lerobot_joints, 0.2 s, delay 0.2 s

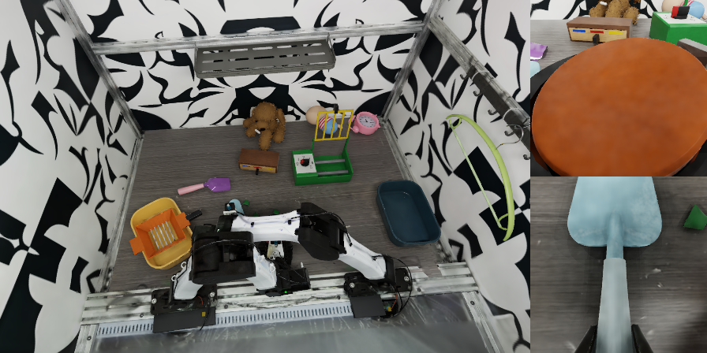R joints 77 136 111 -60 25 75, 177 145 40, 42 -2 -91, 1 -100 3, 23. L joints -91 117 43 0 -75 -73, 169 8 37, 96 -5 -26, -5 -100 0, 62. Camera -181 50 940, 56 -3 -83, -8 -100 -2
{"right_j1.pos": 76.6, "right_j2.pos": 135.6, "right_j3.pos": 111.0, "right_j4.pos": -60.1, "right_j5.pos": 25.0, "right_j6.pos": 74.8, "right_grip.pos": 27, "left_j1.pos": -91.4, "left_j2.pos": 116.8, "left_j3.pos": 43.4, "left_j4.pos": -0.3, "left_j5.pos": -74.5, "left_j6.pos": -73.1, "left_grip.pos": 73}

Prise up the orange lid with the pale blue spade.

{"right_j1.pos": 77.0, "right_j2.pos": 136.7, "right_j3.pos": 107.9, "right_j4.pos": -53.5, "right_j5.pos": 28.6, "right_j6.pos": 75.0, "right_grip.pos": 0, "left_j1.pos": -91.4, "left_j2.pos": 116.8, "left_j3.pos": 43.4, "left_j4.pos": -0.3, "left_j5.pos": -74.5, "left_j6.pos": -73.1, "left_grip.pos": 24}
